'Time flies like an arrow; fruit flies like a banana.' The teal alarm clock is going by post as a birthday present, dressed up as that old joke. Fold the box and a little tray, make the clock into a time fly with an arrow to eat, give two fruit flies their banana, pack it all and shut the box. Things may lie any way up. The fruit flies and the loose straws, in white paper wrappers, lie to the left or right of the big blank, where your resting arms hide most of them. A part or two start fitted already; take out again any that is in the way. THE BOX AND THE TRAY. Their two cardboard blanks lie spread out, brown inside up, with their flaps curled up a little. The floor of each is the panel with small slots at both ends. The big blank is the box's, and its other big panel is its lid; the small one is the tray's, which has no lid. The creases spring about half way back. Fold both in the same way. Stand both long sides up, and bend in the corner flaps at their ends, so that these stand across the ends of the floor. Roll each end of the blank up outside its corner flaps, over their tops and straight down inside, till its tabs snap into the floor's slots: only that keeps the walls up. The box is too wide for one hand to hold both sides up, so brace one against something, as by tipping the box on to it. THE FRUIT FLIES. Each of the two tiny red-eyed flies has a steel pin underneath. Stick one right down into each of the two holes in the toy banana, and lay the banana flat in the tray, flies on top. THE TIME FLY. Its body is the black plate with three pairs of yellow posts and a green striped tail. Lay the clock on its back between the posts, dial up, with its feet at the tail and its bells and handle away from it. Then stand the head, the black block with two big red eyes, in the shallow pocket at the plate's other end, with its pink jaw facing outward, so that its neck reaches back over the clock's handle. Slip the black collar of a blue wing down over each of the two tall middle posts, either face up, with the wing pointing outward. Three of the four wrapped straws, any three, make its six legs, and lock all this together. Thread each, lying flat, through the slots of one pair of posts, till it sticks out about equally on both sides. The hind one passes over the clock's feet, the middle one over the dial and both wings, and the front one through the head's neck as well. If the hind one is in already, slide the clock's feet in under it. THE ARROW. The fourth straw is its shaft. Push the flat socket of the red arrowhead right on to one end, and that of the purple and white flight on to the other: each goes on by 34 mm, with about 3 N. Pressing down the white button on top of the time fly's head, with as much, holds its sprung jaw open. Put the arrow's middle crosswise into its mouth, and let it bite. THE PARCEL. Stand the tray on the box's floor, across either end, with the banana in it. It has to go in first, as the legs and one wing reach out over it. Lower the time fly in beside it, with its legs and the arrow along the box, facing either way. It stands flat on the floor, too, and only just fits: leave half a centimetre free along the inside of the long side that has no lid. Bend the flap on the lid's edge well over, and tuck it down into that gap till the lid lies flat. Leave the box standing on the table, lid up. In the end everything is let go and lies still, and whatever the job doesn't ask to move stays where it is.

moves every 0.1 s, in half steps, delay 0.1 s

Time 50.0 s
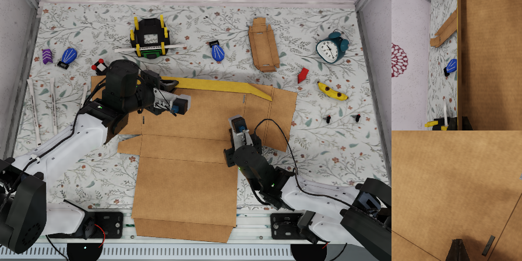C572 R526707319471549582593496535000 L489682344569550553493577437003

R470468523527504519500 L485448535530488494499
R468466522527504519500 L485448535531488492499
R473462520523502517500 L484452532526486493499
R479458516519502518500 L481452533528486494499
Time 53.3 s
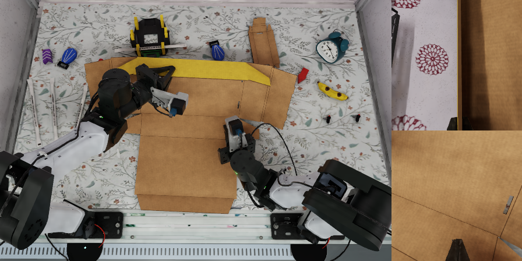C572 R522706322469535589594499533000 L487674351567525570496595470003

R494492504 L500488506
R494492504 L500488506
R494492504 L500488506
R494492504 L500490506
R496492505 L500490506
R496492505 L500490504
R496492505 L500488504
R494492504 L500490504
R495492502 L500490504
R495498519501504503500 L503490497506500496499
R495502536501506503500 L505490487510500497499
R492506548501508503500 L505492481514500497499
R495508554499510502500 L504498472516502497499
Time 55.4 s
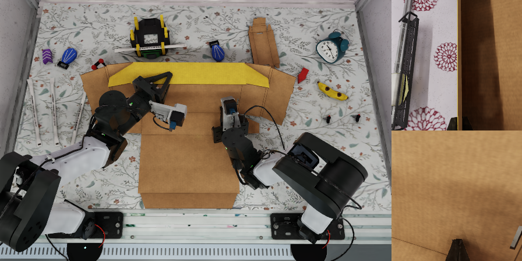C572 R520709338477533591597499524000 L485673346565509576499599489003

R494510538 L511502459516506502499
R495510536 L512504462516508502499
R494508528 L512504468512508502499
R495508524 L514508475506508502499
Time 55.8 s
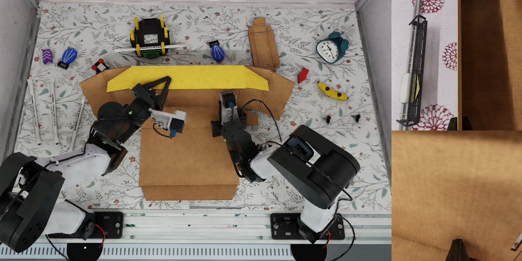C572 R519710343477533592597500524000 L485672342564502577499600498003

R496510522 L514512480502508501499
R498512523 L515514482499508502499
R499512521 L513516482497508501499
R498510516 L513518482497510501499
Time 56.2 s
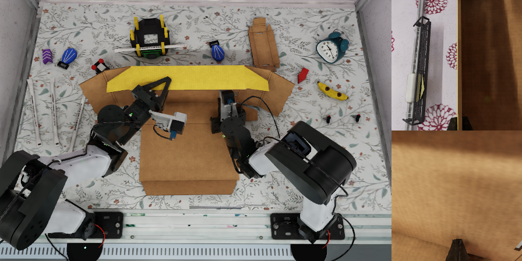C572 R519711346477533592597500524000 L485672342564500577499600501003

R499508513 L513522482495510502499
R499508508 L513524482495510502499
R499508508 L513526482495510502499
R499506508 L513528482493510502499
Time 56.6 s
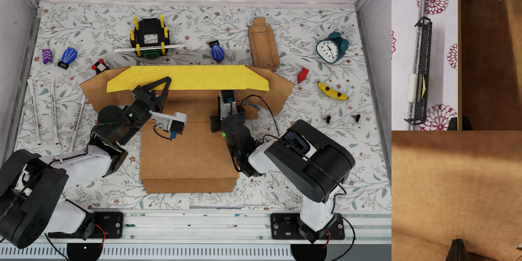C572 R519711347477533592597500525000 L485672342564499577499600502003

R499506508 L513526482493510502499
R500506506 L513526482491510501499
R500506506 L513526482491510501499
R500506506 L513526482491510501499
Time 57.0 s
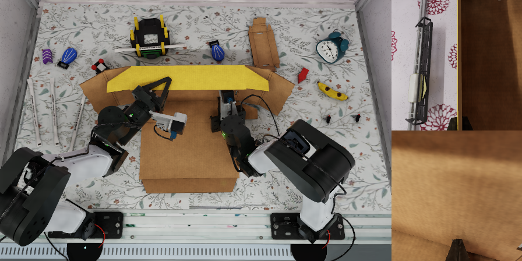C572 R519711347477533592597500525000 L485672342564498577499600503003

R500506506 L513526482491510501499
R500506506 L512526481491510501498
R500506506 L512526481491508501499
R500506506 L513524482491510501499
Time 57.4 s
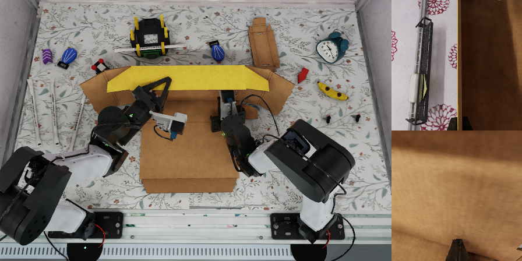C572 R519711347477533591597500525000 L485672342564498577499600504003

R500506504 L513524482490510503499
R501504503 L513524482490510503499
L513524482490510503499
L513524482490510503499
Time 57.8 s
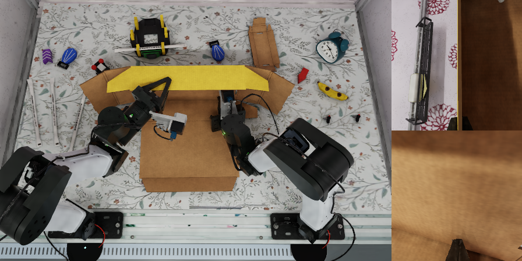C572 R519712347476534591597500525000 L485672342564498577499600504003

L513524482490510503499
R502494473 L513524482490510503499
R504488444 L513524482490508503499
R508482417 L513522483491508501499
R508468407 L508518490493506502499
R516462412502506505500 L502514494495504502499
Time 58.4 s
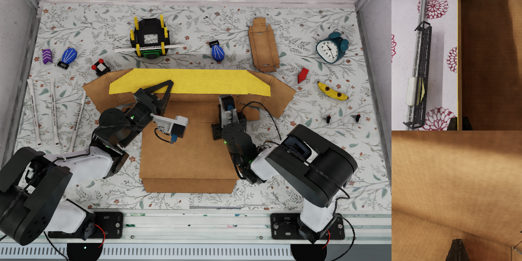C572 R519713341475536590596499527000 L486673340566499575499600502003

R530470415499510502500 L501514496495502502499
R559484435494510498500 L499514497
R582492452489508496500 L499514497
R601502472486506492500 L499514497
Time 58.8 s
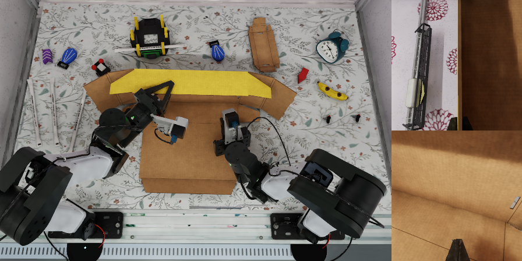C572 R520706328472533590596501529000 L486673340567499575499600502003

R602506479482502491500 L499514497495500502499
R593514480480496490500 L499514497
R586520475476490489500 L499512497
R577528471477486487500 L500512500
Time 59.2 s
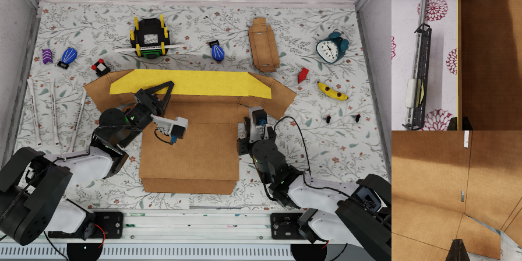C572 R537702327478536591597502523000 L486673340567499574499600502003

R563532468475484486500 L500512500
R547538466475482486500 L500512500
R523540468478484490500 L500512500
R516540468480486490500 L498512499
